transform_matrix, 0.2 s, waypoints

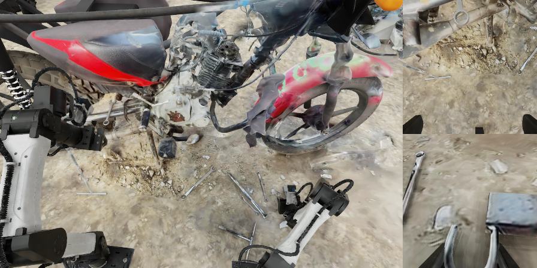R 378 -456 19, 82 11 -57, 13 -99 0, 43. L 273 325 499, 50 0 -87, 1 -100 0, 94. Camera -111 -57 1040, 64 4 -76, 10 -99 3
right matrix: 0.562 0.131 0.817 0.378 0.075 -0.991 0.107 -0.456 0.824 0.001 -0.567 0.019; gripper: 0.043
left matrix: 0.867 0.007 0.499 0.273 0.007 -1.000 0.002 0.325 0.499 0.002 -0.867 0.499; gripper: 0.094

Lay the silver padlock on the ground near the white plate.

right matrix: 0.562 0.131 0.817 0.379 0.075 -0.991 0.107 -0.457 0.824 0.001 -0.567 0.018; gripper: 0.002
